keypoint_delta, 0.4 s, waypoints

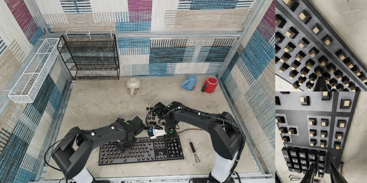R 153 848 344, 2 99 -17, -8 17 98, 26. L -72 870 298, -2 100 -3, 66 3 75, 0. Camera 899, -1 78 63, 100 2 0

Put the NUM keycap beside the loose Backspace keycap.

R501517498500498494500500503 L503512502504500503503501504
